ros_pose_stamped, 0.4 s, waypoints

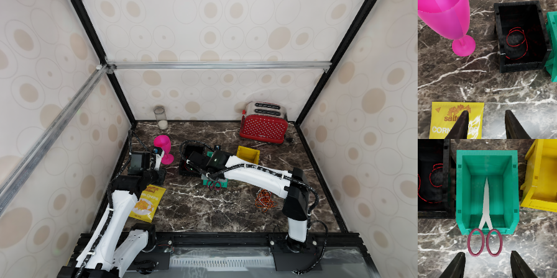R 254 24 166, 48 -7 -87, -13 -99 1, 48. L 251 269 175, 61 -16 -78, -25 -97 0, 40. Camera -129 61 866, 64 -1 -77, 0 -100 1
right_pose: {position: {x: 0.2544, y: 0.0241, z: 0.1659}, orientation: {x: 0.965, y: -0.060, z: 0.252, w: 0.023}}
right_gripper: {position: 0.0479}
left_pose: {position: {x: 0.2514, y: 0.2686, z: 0.1746}, orientation: {x: 0.935, y: -0.116, z: 0.332, w: 0.044}}
left_gripper: {position: 0.0399}

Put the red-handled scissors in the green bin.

finished: true
